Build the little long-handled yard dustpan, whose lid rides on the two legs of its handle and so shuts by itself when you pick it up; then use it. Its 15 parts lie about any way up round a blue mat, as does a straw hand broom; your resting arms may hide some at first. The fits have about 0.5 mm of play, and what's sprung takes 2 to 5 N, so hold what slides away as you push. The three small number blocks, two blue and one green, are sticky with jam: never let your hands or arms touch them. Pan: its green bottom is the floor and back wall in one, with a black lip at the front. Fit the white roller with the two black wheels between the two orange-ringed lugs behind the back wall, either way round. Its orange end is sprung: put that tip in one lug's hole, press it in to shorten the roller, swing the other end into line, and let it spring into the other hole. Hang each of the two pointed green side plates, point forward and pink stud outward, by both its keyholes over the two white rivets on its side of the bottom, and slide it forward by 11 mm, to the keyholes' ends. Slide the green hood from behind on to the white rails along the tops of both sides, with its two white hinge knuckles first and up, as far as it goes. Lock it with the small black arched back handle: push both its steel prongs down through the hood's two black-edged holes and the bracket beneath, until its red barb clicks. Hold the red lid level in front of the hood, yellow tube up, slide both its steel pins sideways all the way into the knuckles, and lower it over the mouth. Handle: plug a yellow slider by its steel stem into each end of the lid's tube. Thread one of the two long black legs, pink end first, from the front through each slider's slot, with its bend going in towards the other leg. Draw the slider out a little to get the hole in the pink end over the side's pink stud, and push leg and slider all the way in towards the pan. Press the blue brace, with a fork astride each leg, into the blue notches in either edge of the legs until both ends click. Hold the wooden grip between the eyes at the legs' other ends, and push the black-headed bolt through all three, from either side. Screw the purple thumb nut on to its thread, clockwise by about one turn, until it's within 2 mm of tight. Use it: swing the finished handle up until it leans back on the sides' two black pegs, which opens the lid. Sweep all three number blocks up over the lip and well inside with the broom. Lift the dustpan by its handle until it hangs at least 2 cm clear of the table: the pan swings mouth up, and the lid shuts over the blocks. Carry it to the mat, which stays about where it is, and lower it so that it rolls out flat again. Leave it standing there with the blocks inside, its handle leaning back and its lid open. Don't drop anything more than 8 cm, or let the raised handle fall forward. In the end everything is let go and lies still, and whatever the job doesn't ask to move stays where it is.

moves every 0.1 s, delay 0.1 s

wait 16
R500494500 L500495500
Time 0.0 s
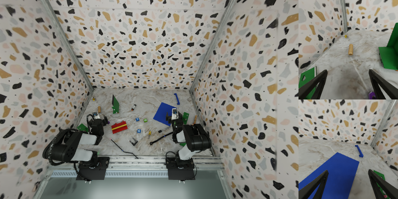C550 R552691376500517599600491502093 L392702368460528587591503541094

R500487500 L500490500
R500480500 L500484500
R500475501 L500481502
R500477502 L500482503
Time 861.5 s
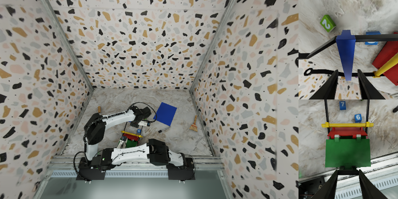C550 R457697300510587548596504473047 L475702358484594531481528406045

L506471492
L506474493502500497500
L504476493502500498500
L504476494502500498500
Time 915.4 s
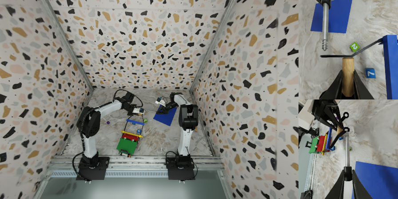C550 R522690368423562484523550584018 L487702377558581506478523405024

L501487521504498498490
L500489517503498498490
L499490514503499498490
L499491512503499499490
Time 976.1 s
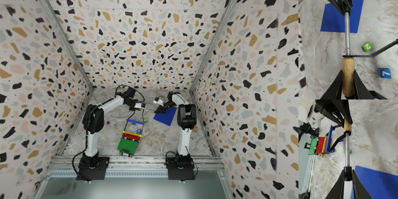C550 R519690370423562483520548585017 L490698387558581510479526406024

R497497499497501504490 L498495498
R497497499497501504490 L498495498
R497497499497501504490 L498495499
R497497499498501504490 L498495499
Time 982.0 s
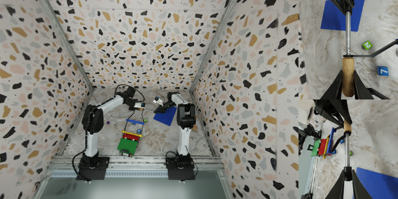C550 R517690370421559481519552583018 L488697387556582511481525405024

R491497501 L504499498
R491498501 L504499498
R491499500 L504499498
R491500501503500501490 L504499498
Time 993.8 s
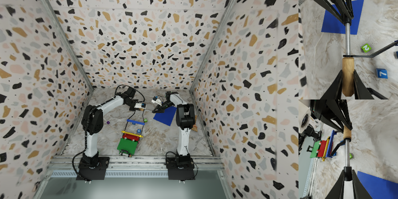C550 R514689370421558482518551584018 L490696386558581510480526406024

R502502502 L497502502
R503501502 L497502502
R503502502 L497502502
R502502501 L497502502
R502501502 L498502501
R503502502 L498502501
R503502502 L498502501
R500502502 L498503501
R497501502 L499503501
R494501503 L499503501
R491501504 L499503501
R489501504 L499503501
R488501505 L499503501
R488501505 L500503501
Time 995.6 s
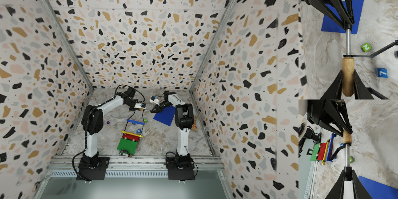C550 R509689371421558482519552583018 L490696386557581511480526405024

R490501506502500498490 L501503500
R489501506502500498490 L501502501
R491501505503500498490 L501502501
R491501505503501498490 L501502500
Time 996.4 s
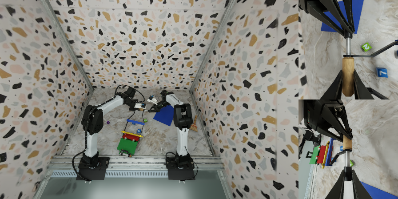C550 R505689372421558482520553582017 L490696386557581511480526406024

R497501504503500498490 L501502500
R497501504503500498490 L501502501
R497501504503500498490 L501502501
R497501504503500498490 L501502501
R497501504503500498490 L501502500
R498501504503500498490 L501502500
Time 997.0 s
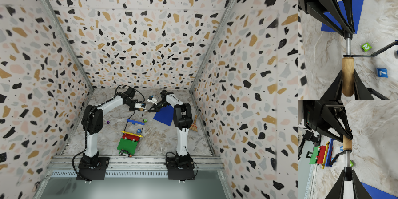C550 R504689372421558482520553582018 L490696386557581511480526406024

R499501504503500498490 L502502500
R500501503503500498490 L502502500
R502501503 L501502500
R503501503 L501502501
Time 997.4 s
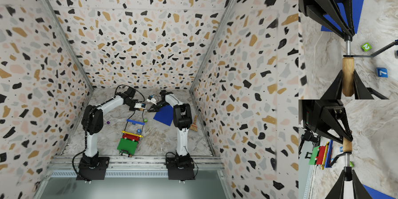C550 R503689372421558482520552583018 L490696386557581511480526406024

R503501502 L502502500
R503501502 L502502500
R503501502 L501502500
R503501502 L501502501
R502501502501500499490 L501501500500500500533
R500500501500500500490 L500500500500500500533
L500499500500500500527
R507505502499502497490 L499496498
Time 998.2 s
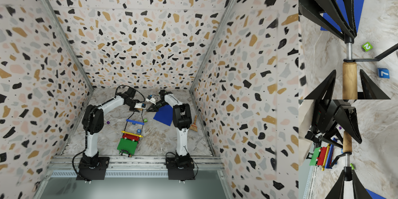C550 R501687372419556481516552584018 L490698387557582511480526406055

R511509502499503495490 L500493497
R511510503499503495490 L500493497
R512510503499503495490 L500493497
R512510502499503495490 L500493497
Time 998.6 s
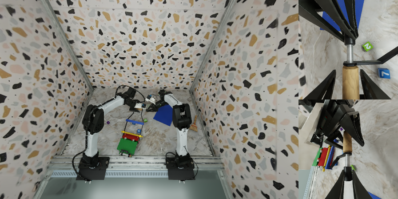C550 R500686372418555481515552584018 L490698387556582511480526406056

R512510502499503494490 L500493497
R512511502499503494490 L500493497
R512511502499503494490 L500494497
R512511502499503494490 L500494497
R512511502499503494490 L500494497
R512511502498503494490 L500494497
R512511502498503494490 L500494497
R511510501499502494490 L500494497
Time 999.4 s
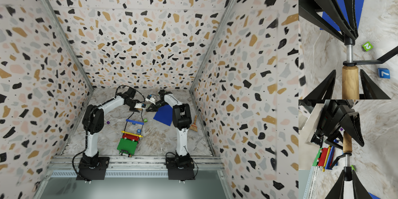C550 R500686372418554481515552584018 L490698387556582511480526405056

R510510501499502494490 L500494498
R510510501499502494490 L500493498
R510510501499502494490 L501494499
R510510501499502494490 L501494499
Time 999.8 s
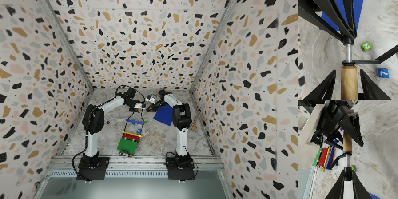C550 R500686372418554481515552584018 L489698386556582510480525405056

R510510501499502494490 L501494499
R510510501499502494490 L501494499
R509509501499502495490 L501494499
R507507500499502496490 L501494499
R505505500499501497490 L501494500
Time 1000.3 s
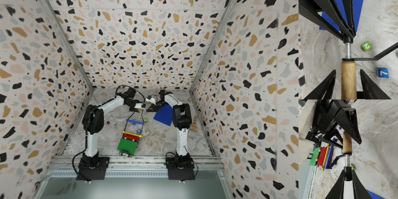C550 R501688372420557482517551584018 L489698386556582510480525405056

R503503500 L501495500
R502501499 L500497500
R502501499 L501498500
R502501499 L501499499
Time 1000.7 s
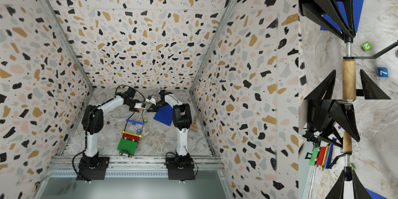C550 R502689372420557482518551584018 L489697386556582511480526405056

R502501499 L501498499
R502501499
R502501499
R502501499
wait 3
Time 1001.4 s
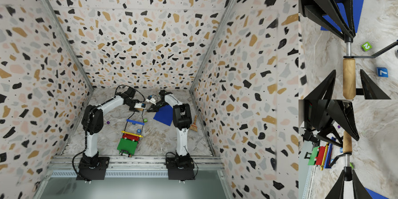C550 R502689372421558482519551584018 L489697386557582511480526406056

hold
hold
hold
hold
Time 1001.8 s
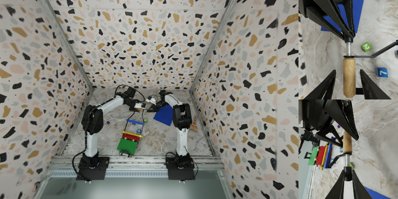C550 R502689372421558482519551584018 L490696386557581511480526406056

hold
L497495499
L493489498
L490484497
L488482498
L487481499
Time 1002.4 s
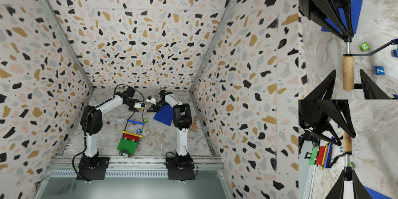C550 R502689372421558482519552583018 L488693385557581510480526406056

L487483499
L487484497
L488484497
L490489498497496499460
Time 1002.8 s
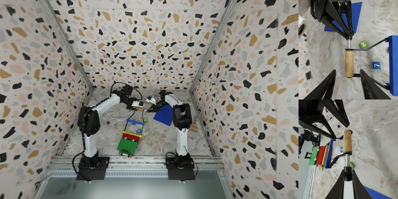C550 R502689372421558482519552583018 L485688384557581511481527406056

L493493499495492497460
L494497500492489496470
L495500500490486495490
L495503499488485495500
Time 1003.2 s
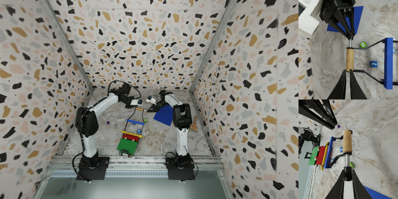C550 R502689372421558482519552583018 L483684384559580512486525404007

L495505498487484495500
L496505499487484495500
L496505499487483494500
L496505500488483494500
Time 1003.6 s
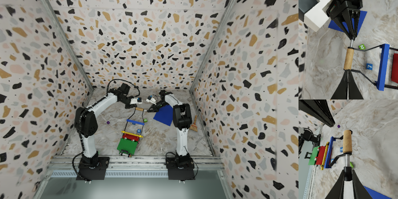C550 R502689372421558482519552583018 L482684384561578512500515401004

L496505500488483494500
L496504502488483494500
L496504502488483494500
L496505502487483494500
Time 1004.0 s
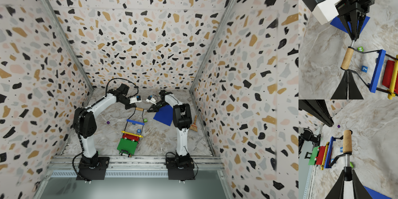C550 R502689372421558482519552583018 L481684383563577513515504401004

L496506502487483494500
L496506502487482494500
L496507502487482495500
L495507503486482495500
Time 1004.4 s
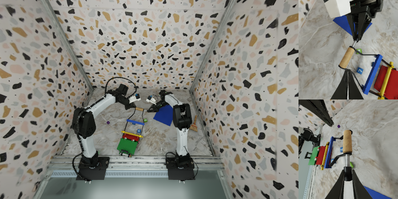C550 R502689372421558482519552583018 L480685382564575514530491405004

L495507504486482495500
L494509503485482494500
L494511503485482495500
L494511502484481495500
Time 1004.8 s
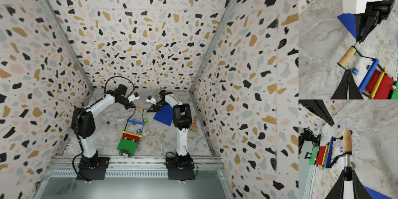C550 R502689372421558482519552583018 L478686382565574514544478413004

L495510503484481495500
L494511503484480494500
L493511503483480494500
L493513503482479495500
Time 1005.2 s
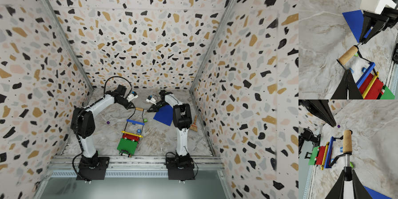C550 R502689372421558482519552583018 L477688381566574515557463426004

L493512504481478495500
L493514504481478495500
L492516503480478495500
L492518503479478495500
